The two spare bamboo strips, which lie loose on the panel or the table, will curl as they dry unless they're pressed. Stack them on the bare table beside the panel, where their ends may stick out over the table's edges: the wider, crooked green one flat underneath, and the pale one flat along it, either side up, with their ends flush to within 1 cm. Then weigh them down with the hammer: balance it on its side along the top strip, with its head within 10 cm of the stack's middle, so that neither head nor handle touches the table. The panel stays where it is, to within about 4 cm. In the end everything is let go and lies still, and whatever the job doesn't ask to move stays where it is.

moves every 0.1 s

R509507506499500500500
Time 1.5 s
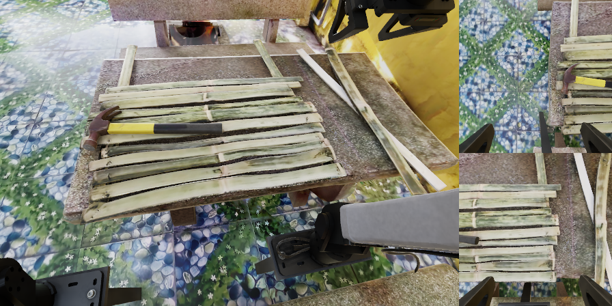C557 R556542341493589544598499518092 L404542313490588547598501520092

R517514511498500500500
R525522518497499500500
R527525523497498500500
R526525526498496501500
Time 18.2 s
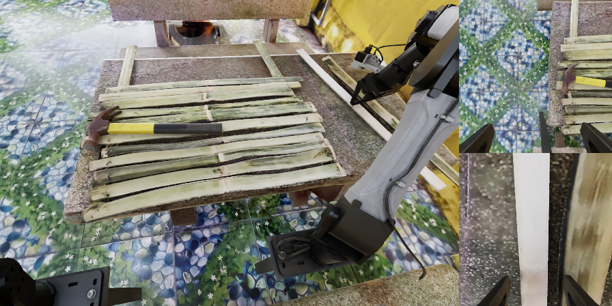C557 R611609378486598517590506542058 L404542313490588547598501520092

R499479503504502497500
R501479502504502497500
R501479502504502497500
R501479501503502497500
R501479501503502497500
R501479501503501497500
R502479502504501497500
R502479502504501496500
R502479502504501496500
R502479502504501497500
R501479502504501497500
R501479501504501497500
R501479501504501497500
R501479501503501497500
R501479501503501497500
R501479502504501497500
R502479503504501496500
R502479502504501496500
R501479502504501497500
R501479502503501497500
R501479501503501497500
R501479502504501497500
R502479503504501496500
R502479503504501496500
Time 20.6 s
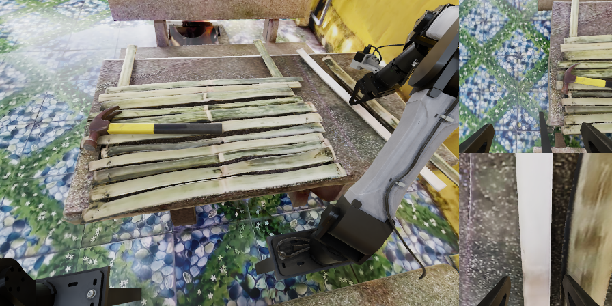C557 R611609378486598517591506542058 L404542313490588547598501520092

R502479502504501497485
R501479502504501497485
R501479502503501497493
R501479502504501497500
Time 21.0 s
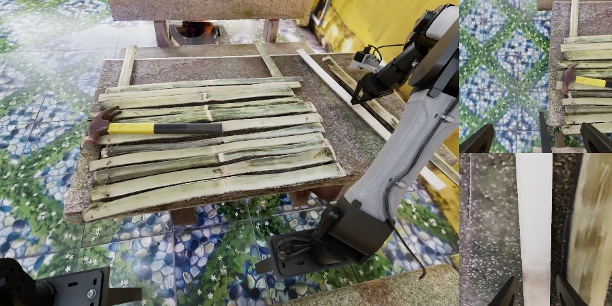C557 R611609378486598517591506542044 L404542313490588547598501520092

R502479502504501497500
R502479503504501496500
R502479502504501497500
R501479502504501497500
R501479502504501497500
R501479502504501497500
R501479502504501497500
R501479501503501497500
R501481501503501497500
R501487501502501498500
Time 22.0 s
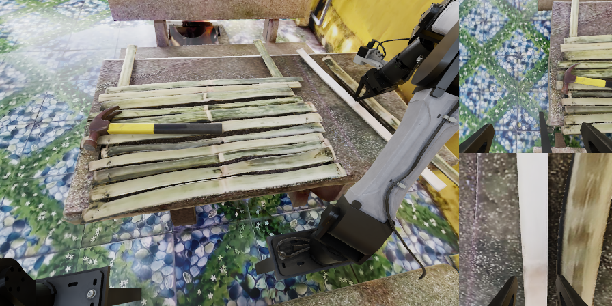C557 R611604379488597519591503542044 L404542313490588547598501520092

R500494500
R500497499
R500497499
R500497499
R500497499
R500497499
R500497499
R500497499
R500497500
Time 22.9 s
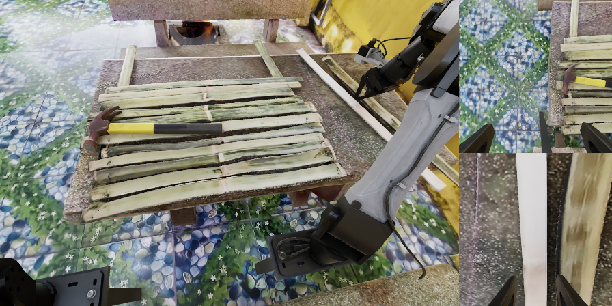C557 R611604379488597520591503541044 L404542313490588547598501520092

R500497500
R500498500
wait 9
R499503500
R499506500499500500500
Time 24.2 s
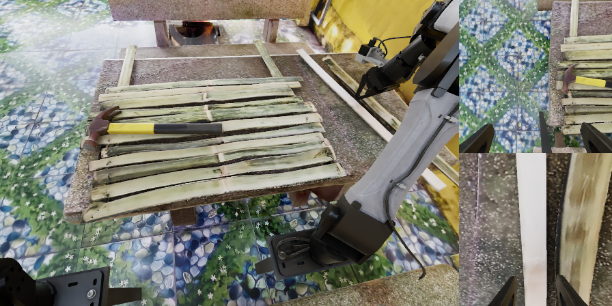C557 R611604378488597519591503541044 L404542313490588547598501520092

R499507499
R500508500498500501500
R500510500
R501510501
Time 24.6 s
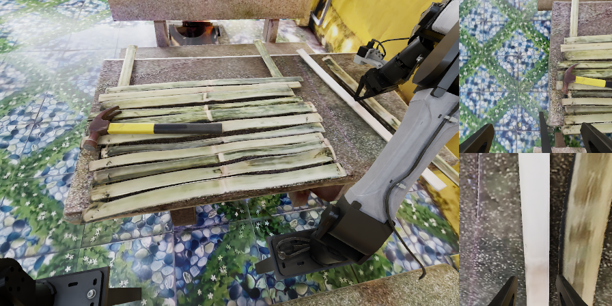C557 R611604378488598519591503541044 L404542313490588547598501520092

R501513501498500501500
R500516500497500502500
R500517500497500502500
R500520500496500502500
R500523499496500503500
R500525499495500503500
R499527499495500503500
R499529499495500504500
R499530498494500504500
R499532498494500504500
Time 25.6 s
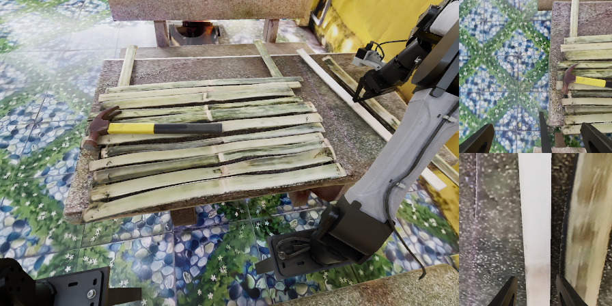C557 R610606378488598517591504541044 L404542313490588547598501520092

R499531498494500504500
R499530498495500504500
R499529498495500504500
R499530498495500504500
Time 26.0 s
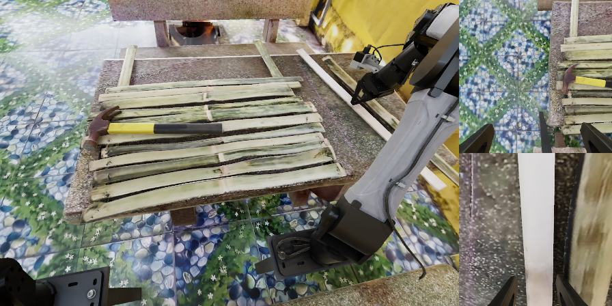C557 R610608377487598516591506541044 L404542313490588547598501520092

R499531498494500504500
R499530498495500504500
R499526498495500503500
R500522499496500503500
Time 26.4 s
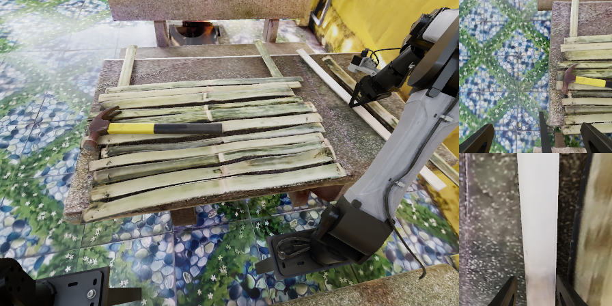C557 R610611377486598514591508541044 L404542313490588547598501520092

R500521499496500503500
R500521499496500503500
R500521499496500503500
R500521499496500503500
R500521499496500503500
R499519498497500502500
R499512498
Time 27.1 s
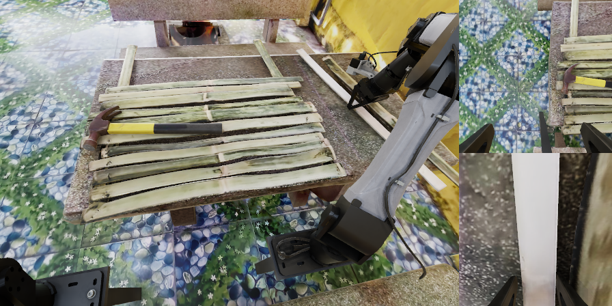C557 R610613377485598513591509541043 L404542313490588547598501520092

R499511498
R499511498
R499511498
R500500500500500500500
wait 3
R500500500500500500460
R500499500500500500460
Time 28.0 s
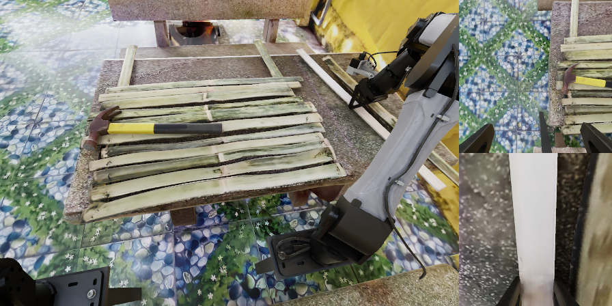C557 R610613377485598513591509541033 L404542313490588547598501520092

R500499500500500500469
R500499500500500500469
R500499500500500500469
hold
R499493499
R499487499
R498476499501500499490
R498465499501500498490
